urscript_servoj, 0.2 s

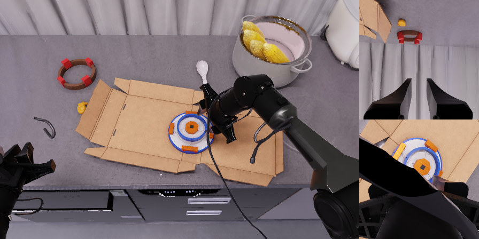R joints 24 100 -83 16 60 80, 351 -87 111, 21 34 -92, 85 39 34, 47. L joints 8 34 -32 3 27 -3, 231 339 203, 91 16 -39, -17 98 0, 20. Camera -8 -2 711, 52 -2 -85, -3 -100 0
servoj([0.4136, 1.7382, -1.4471, 0.2777, 1.0395, 1.4043]) # right
rq_move(116) # right
servoj([0.1415, 0.5979, -0.5661, 0.0522, 0.4783, -0.0541]) # left
rq_move(196) # left

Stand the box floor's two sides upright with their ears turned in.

servoj([0.6001, 1.6902, -1.4594, -0.0006, 0.9955, 1.2599]) # right
rq_move(198) # left
